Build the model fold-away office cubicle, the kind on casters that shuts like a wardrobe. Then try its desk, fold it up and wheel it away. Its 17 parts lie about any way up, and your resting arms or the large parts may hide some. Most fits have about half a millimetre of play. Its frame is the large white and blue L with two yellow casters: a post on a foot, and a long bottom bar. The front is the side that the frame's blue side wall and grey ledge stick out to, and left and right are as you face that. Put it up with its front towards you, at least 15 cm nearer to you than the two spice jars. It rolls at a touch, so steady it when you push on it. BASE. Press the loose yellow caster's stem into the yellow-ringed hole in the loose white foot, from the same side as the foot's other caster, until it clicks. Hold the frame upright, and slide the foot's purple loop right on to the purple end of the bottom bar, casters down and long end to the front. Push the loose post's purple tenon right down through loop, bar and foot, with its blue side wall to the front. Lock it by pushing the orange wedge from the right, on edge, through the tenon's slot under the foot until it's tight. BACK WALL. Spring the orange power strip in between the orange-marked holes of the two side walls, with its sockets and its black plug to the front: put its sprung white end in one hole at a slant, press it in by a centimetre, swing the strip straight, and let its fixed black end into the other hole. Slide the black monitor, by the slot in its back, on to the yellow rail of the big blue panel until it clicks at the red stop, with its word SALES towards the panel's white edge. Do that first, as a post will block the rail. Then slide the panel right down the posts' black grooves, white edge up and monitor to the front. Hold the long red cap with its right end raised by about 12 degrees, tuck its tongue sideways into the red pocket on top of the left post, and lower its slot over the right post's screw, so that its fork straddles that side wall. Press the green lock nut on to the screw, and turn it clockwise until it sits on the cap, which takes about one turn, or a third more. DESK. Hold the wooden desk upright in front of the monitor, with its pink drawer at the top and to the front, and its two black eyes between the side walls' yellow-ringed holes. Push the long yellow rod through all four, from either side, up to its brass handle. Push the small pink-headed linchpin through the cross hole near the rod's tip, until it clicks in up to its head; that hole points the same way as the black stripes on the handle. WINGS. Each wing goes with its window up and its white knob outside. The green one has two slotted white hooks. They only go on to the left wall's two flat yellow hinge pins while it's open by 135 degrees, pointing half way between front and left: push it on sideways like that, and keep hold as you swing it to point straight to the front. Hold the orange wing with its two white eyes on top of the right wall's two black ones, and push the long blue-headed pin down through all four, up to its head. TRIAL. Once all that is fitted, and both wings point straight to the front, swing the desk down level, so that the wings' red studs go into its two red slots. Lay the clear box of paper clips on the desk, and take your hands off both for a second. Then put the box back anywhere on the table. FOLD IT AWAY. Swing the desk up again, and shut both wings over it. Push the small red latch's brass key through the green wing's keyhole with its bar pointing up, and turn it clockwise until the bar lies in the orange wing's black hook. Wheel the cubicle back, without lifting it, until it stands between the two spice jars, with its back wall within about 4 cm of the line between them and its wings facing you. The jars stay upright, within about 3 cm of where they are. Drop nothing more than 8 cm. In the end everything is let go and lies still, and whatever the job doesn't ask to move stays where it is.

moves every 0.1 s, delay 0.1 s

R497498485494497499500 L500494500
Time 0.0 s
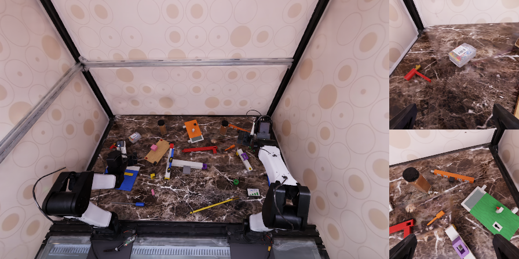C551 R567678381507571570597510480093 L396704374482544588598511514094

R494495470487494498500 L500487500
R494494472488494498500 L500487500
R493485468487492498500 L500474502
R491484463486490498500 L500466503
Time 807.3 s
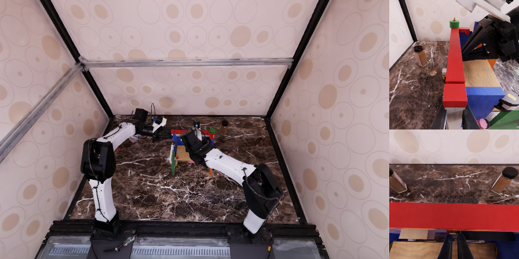C551 R497678377500558581600500500005 L466674381596526498498501400020

R509487505
R512487505
R514487506
R517488506502502501500
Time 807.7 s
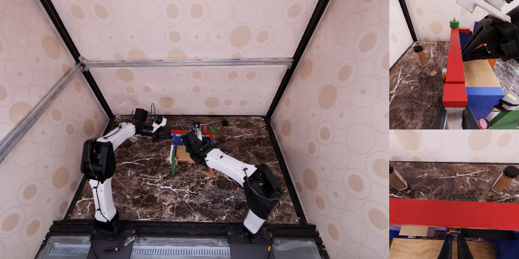C551 R497677377498559581600501502005 L466674381596526498498501400020

R518490507502503500500
R515491506503502501500
R508493505503501501500
R505493505503501502500
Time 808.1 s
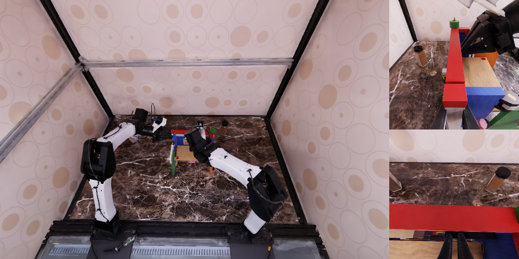C551 R503677377501560580600499499005 L466674381596527498498501400020

R501491506503500502500
R501491506503500503500
R500491506503501503500
R500491506503501503500
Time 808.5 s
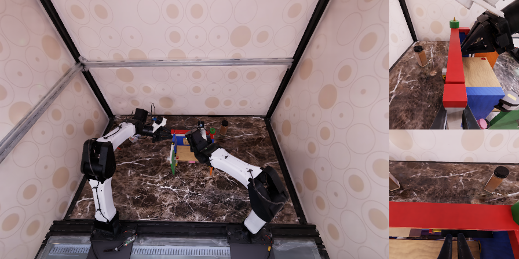C551 R503677377501560580600498500005 L466674381596527498498501400020

R500491506503501503500
R500491506503501503500
R499492506503501503500
R499492505503500502500
R498493504503500502500
R498494504503500502500
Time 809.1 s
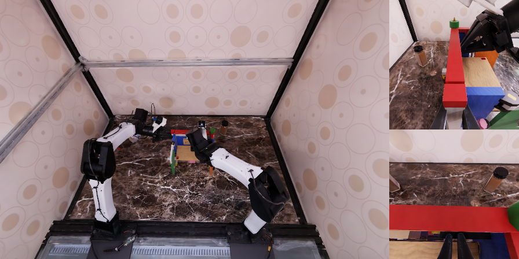C551 R503676378501559581600500499005 L466674381596527498498501400020

R498495503
R498497501
R498500498
R499501498
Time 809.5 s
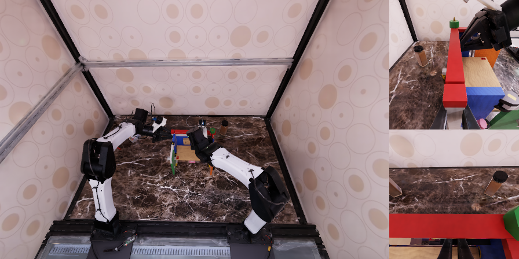C551 R503674379500557582600502498005 L466674381596527498498501400020

R499501498
R499501498
R499501498
R499501498
R499501498
R499501498
hold
R500502499
R501504499
R501505499
R501507499
R500508499
R500509499
R501511498
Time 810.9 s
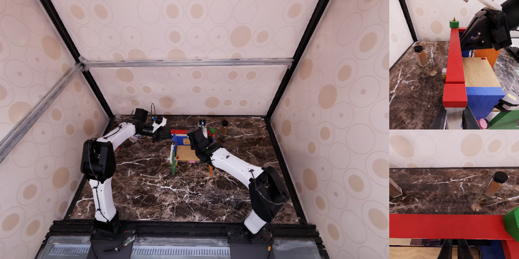C551 R503674379500556583600502499005 L466674381596527498498501400020

R501512498
R500500500500500500500
hold
hold
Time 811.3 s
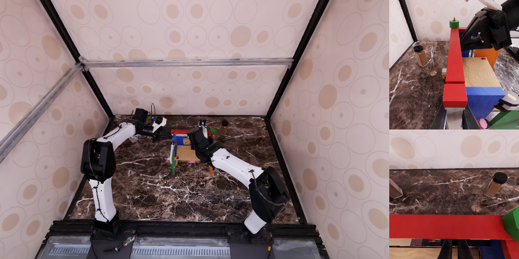C551 R503674379500556583600502499005 L466674381596527498498501400020

hold
R497500498498500499500
R495499497497499499500
R495499497497499499500
R492501498
R490505498
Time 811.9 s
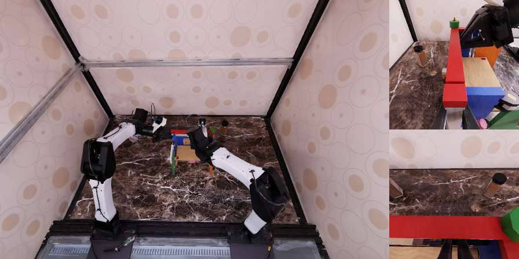C551 R503673379500557582600501499005 L466674381596527498498501400020

R490506499
R492507500
R495509501
R496509501
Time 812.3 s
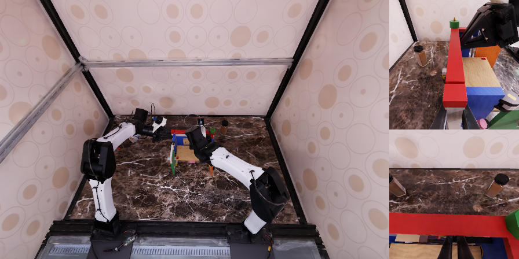C551 R502672378499557582600501500005 L466674381596527498498501400020

R496508501
R496508501
R497507501
R498504500
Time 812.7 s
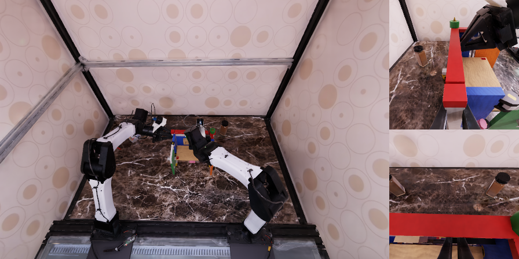C551 R501674379500558582600500500005 L466674381596527498498501400020

hold
hold
R500501500
R500503500
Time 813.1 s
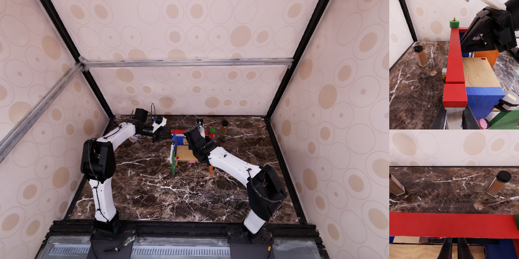C551 R501674379500558582600501499005 L466674381596527498498501400020

R500505500
R500506500
R500507500
R500508500
R500510500
R500511500
R501511499
R501511498
R501510498
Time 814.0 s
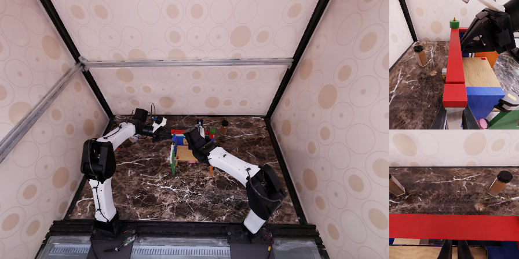C551 R500675379500558582600501499005 L466674381596527498498501400020

R501509498
R502509498
R501508499
R500500500500500500500
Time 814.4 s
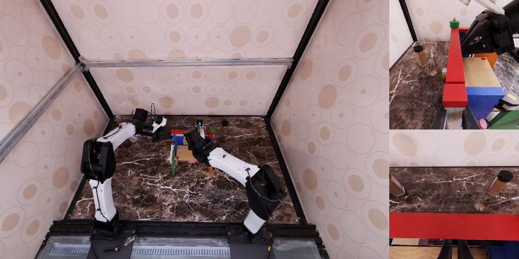C551 R500675379500556583600502499005 L466674381596527498498501400020

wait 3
R500501500
R500502500498500498500
R498502500
R496501500
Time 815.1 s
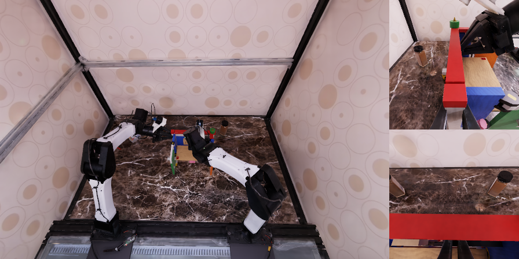C551 R500675379500556583600501499005 L466674381596527498498501400020

R494501500
R493501499
R492501499
R492501499
